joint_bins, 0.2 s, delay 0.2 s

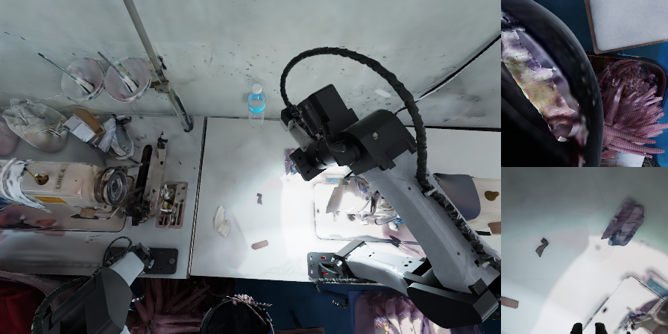R joints 34 76 85 -80 0 -1, 220 -135 240, 27 19 -94, 59 -81 1, 9. L joints -134 109 83 -64 -5 -37, -232 26 64, 7 -4 -100, -99 12 -7, 6. Camera -21 -18 782, 38 0 -93, 2 -100 1

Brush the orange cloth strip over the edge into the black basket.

141 130 118 132 128 127 26 128 139 122 141 128 128 0
